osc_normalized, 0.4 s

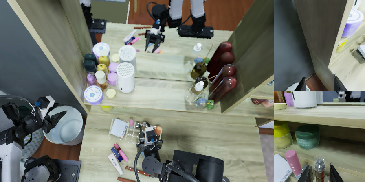R 206 -52 85, 95 28 -14, 28 -96 -2, 30. L 233 287 155, 68 -56 -47, -64 -77 -1, 41. Camera 16 -23 896, 40 2 -92, 8 -100 1

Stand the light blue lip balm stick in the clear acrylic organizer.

[-0.044, 0.008, 0.398, 0.001, -0.117, 0.035, 0.35, -0.250, -0.373, -0.133, 0.109, 0.313, -0.364, 0.12]
